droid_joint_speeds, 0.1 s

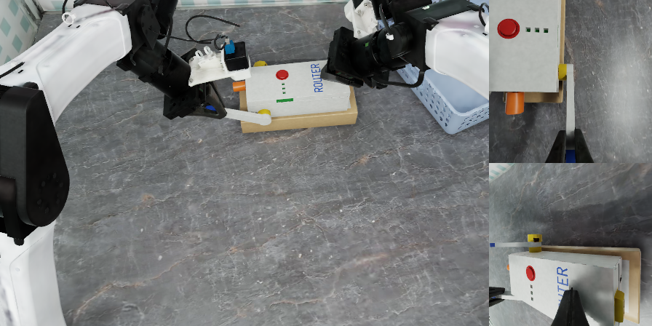R joints 21 127 102 -32 -24 30, 494 -49 101, 33 54 -77, 6 -83 -56, 0. L joints -12 125 104 -61 31 70, 425 130 96, 1 -53 -85, -99 -11 6, 9. Camera -1 5 713, 47 11 -88, 6 -99 -9

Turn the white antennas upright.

[0.00, 0.00, 0.00, 0.00, 0.00, 0.00, 1.00, -0.13, 0.10, 0.29, -0.17, -0.15, -0.12, 0.93]
